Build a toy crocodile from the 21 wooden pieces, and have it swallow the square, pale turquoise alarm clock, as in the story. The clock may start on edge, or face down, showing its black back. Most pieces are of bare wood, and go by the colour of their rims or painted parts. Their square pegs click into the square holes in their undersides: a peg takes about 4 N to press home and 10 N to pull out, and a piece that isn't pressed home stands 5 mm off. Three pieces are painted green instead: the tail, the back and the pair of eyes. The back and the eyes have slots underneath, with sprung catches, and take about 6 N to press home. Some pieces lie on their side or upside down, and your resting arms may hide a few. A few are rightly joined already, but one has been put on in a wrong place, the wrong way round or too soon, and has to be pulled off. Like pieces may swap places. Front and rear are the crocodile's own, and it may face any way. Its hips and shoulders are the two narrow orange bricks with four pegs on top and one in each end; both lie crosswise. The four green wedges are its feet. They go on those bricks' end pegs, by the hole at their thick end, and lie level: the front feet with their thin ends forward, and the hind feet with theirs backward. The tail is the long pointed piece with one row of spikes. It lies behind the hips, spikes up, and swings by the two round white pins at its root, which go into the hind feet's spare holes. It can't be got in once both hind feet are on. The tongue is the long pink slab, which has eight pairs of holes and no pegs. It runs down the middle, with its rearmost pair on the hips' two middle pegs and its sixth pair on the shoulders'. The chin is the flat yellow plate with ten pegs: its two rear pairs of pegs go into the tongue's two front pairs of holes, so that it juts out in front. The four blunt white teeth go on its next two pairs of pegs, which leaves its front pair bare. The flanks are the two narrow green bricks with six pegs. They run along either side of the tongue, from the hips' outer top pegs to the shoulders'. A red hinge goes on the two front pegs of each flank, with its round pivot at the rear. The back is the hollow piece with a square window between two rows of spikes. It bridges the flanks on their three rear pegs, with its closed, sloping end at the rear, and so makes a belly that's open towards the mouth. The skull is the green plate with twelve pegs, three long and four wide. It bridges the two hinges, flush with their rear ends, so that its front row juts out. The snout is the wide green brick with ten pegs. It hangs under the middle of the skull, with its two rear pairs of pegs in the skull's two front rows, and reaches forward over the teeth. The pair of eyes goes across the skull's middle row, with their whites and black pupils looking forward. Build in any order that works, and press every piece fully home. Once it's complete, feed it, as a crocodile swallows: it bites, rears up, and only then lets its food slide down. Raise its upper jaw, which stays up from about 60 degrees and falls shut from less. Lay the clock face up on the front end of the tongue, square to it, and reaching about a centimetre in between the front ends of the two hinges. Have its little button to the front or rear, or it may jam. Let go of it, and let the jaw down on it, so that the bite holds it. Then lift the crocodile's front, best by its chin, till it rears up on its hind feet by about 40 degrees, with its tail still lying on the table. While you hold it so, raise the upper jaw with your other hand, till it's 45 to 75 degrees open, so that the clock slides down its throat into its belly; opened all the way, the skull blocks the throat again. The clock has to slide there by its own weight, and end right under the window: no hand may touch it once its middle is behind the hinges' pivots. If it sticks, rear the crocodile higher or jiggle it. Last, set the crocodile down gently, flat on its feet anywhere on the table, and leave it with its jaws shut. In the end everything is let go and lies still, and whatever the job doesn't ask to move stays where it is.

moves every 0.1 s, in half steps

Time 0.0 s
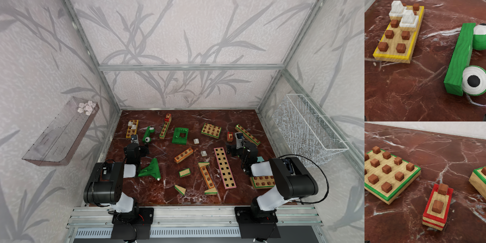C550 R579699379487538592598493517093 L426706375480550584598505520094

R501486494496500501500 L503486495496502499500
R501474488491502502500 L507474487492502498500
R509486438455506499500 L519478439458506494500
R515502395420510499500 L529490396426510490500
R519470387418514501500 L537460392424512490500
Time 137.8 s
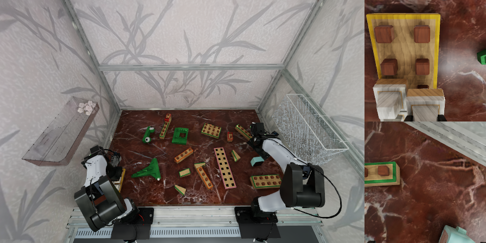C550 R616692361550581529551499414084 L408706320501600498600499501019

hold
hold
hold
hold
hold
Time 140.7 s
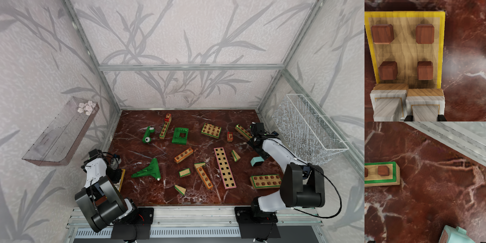C550 R616692361550581529551499414084 L407710319501600500600499500019

L514528493493500494490
L516528485489498493490
L520532478486498490490
L526532471482498488490
L524532471482498488490
L523532473482498488490
L523532473484498488490
L523530473484498488490
L516522483490498491490
L510514492493498494490
L504508499497498497490
L500502508500498500490
L500502508
L501504506
L501504506
L501504504
L501504504
L503504505
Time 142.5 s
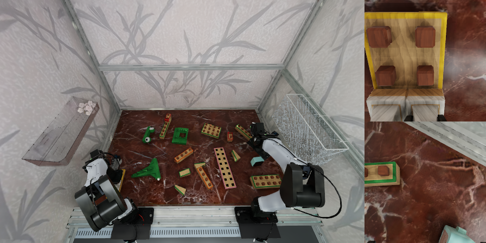C550 R616692361550581529551499414084 L407711319500600500600500500019

L503502505
L501502504
L501502504
L501502504
L501504502
L501502504
L501502502
R489498493503508497500 L500500500500500500514
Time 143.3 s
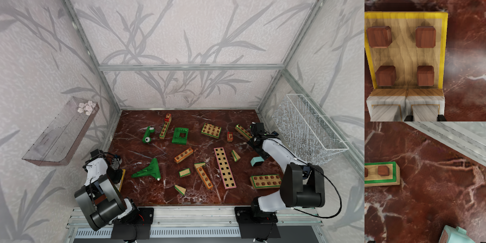C550 R615692361550581529551499414084 L407711319500600499600500500019

R479496485506518493500 L499496496500502502511
R447494479509520488500 L499496496500502502509
R422494473512522484500 L499496496
R397498477512518482500 L499486496
R387504481515516481500 L499474496
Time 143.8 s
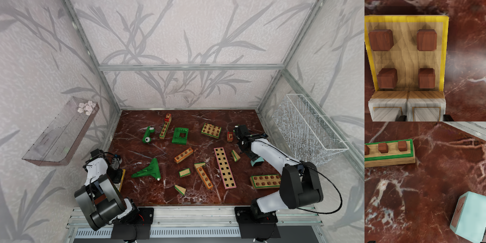C550 R598692359555577533549502413084 L407711319500600499600500500029

R389522492514512483500 L502452490496500501500
R395534501516508485500 L503432486496500499500
R426544507513506489500 L500430492498500501500
R451550509507502489500 L498440491499500504500
R485538504504502491500 L500462490
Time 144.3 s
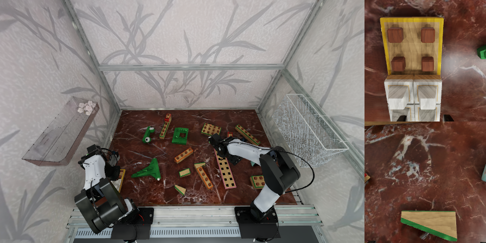C550 R578702359559572536551502414084 L406702320500600500600500500029

R501526502500500492500 L501476488
R508510500500500492500 L500484490
R512508495498500491500 L498484491
R512508493496500491500 L496484493
R512508493496500491500 L495484495
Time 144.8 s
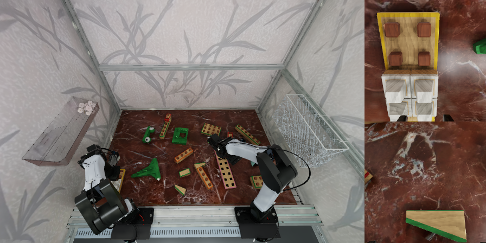C550 R578703361558572538551504414084 L407701319500600499600500500029

R513508491496500491500 L495486497
R513508491496500491500 L495492497
R512506493496500491500 L497498495
R507502496498500493500 L497500497
R505500497
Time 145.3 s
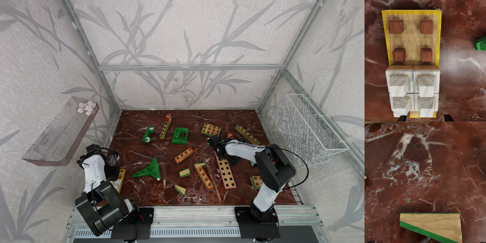C550 R579704360561570537551501414084 L407700319499600499600501500029

R503498497
R501500496
hold
hold
hold
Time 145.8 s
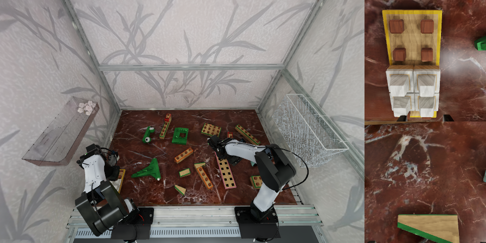C550 R579704360562570536551500414084 L407700319499600498600501500029

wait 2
R498510510503500503500
R497518520507498506500
R503532523507498504500
R506542524507498504500
R511542521505498503500
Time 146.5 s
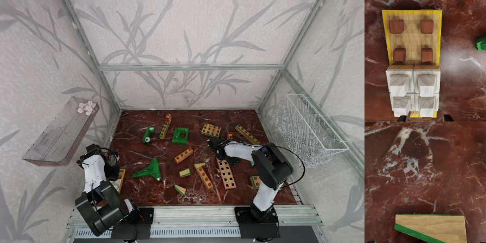C550 R580709360561570537551501414084 L407700319499600498600501500029

R516538518503500503500
R513528513502500500500
R512522511
R506512508
R506504508
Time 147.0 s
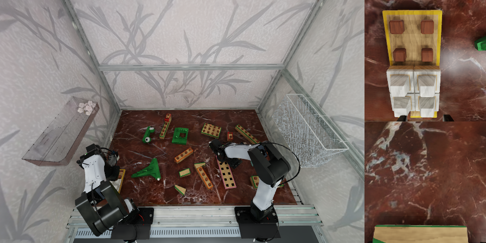C550 R582715360562570536551500414084 L407700319498600499600502500029

R503500511
R502498511
R502498511
R502498509
R502498509
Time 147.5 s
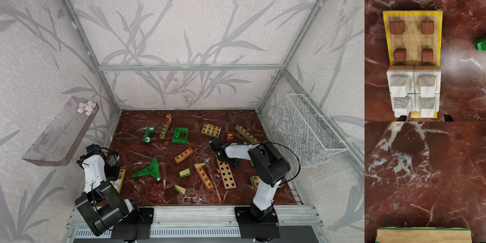C550 R582715361561570537551501414084 L407700319498600499600502500029

R501498506
R501498504
hold
R500498500498500500460
R500498500498500500460
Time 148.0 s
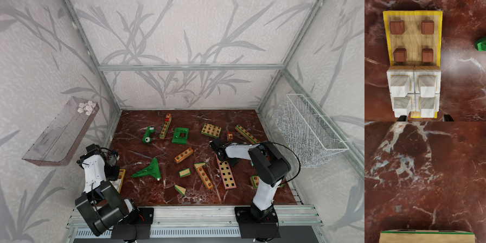C550 R583715362561570537551501414064 L407700319498600499600502500029

R500498500498500500460
R500498500498500500460
R500498500498500500460
R498498500500500500460
hold
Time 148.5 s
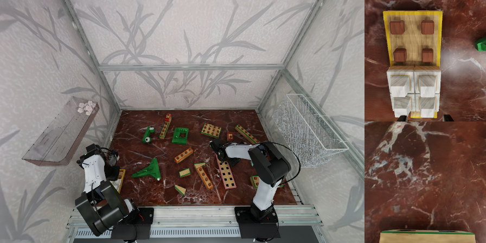C550 R583715361561570537551500414063 L407700319498600499600502500029

hold
hold
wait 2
R498490501 L517496506506504499505
R500480502 L532490514511508498505
R499456494496500499490 L567478537527512498514
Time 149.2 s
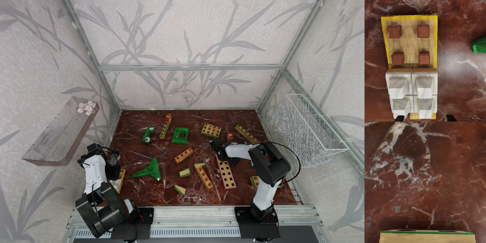C550 R583714361562570536551499414063 L408699321498600502600503496035

R497436487493500496490 L598470555540512495511
R483424484480490497490 L624468567551518492514
R472424481468482496490 L632470573556522491509
R459448482451464500490 L639476579557528487506
R453472482437450503490 L644480584560532484500
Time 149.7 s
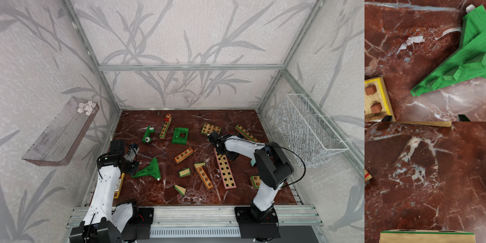C550 R579702363561571534557490418063 L431692332502595531597506475052

R455494483429440505490 L649480583559538475500
R454504485424434508490 L652476584558542471500
R454514485425432511490 L651472582557546467500
R454518485425430511490 L654470578556548464500
R457518483429430514490 L640482569550546465500
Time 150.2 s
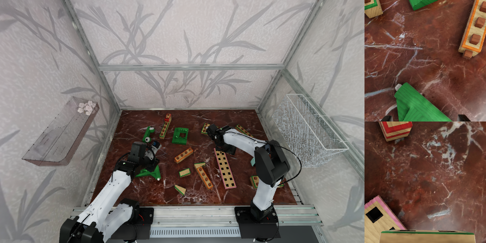C550 R569700365547585523584466457063 L463692345533578553582504443052

R456514487432428518490 L629486562544544463500
R456512487435428521490 L612494554539540466500
R454512487439426524490 L606498548539538468500
R452512486442426527490 L597506542536536472500
R450512486445424530490 L590510538533534475500
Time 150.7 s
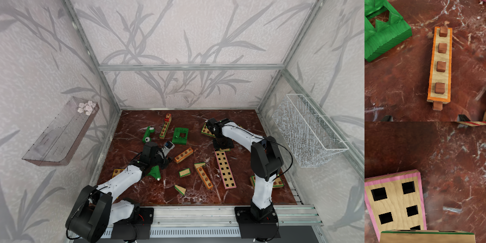C550 R562701367531595509595468507063 L482699353556565551567500426052

R451510488449424533490 L571520532526526479500
R449508488450424535490 L558528522518520486500
R449506488454424538490 L537530507508514492500
R448506487457422541490 L521530497503508497500
R448506485461422544490 L512514495503506497500
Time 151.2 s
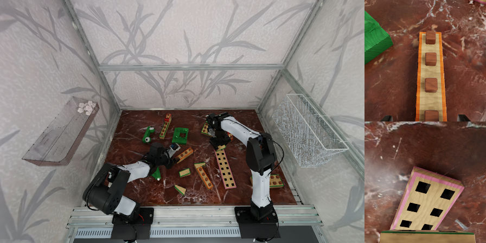C550 R554701369514599495584490553063 L490707355563562547561499421052

R448506487464422547490 L508506494505504497500
R446504487467424550490 L506500493505504497500
R443502488471424553490 L506500493505504497500
R443502488474426555490 L506502493
R441500488478426558490 L506502493
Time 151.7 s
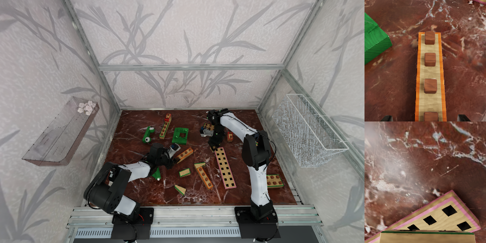C550 R546701370496598483552517584063 L490707355563561547560499420052

R441500488481428561490 L504502493
R441498488482428564490 L503500497
R441496490488430565490
R439494489492430568490
R439492489496432569490
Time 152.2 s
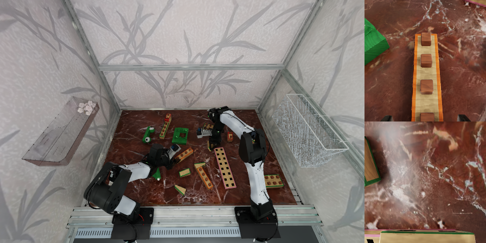C550 R539701371477593473506529595063 L491707355565560548559500419052

R438490491497434571490
R438492493501438572490
R440490492505440573490
R440488492509444574490
R439486496511446575490
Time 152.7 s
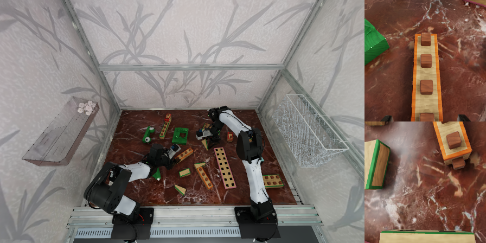C550 R533701372460585466465520592063 L491707355565560548559500419052

R438494501512454571490
R437504503509462566490
R438524501502474550490
R435540507499486539490
R442546502496494526490
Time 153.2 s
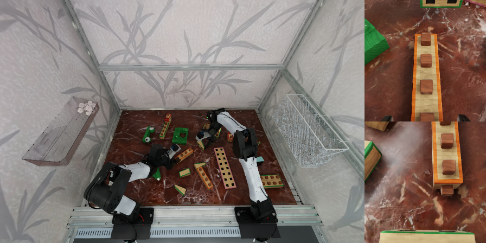C550 R526706374447575461442501581063 L491707355565560547559500419052

R447546497493500519490
R455534489492500517490
R464528485490502516490
R476522480486502515490
R481518477483504512490
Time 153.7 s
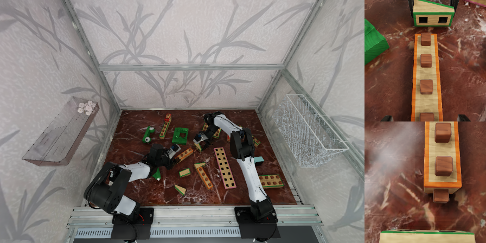C550 R523712375447575461440499580063 L491707355565560547559500419052

R479512478485504513490
R479506478485504513490
R478504480485504513490
R478502482487504513490
R478500482487504513490
